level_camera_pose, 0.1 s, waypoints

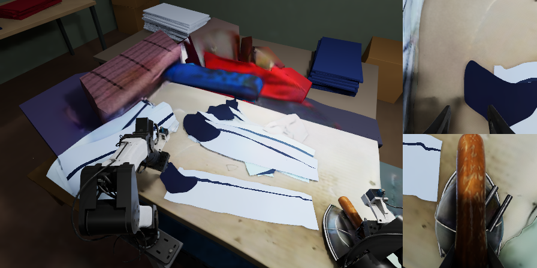R 471 680 256, -7 93 35, 100 8 -1, 31. L -154 701 525, 15 91 39, 94 -1 -33, 46. Camera 775, 0 72 70, 100 0 0
R618670314493593535600508499031 L462675381515591539594499467046

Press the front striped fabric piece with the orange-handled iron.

R620662317498590543600502499000 L462675381514591539594499467044
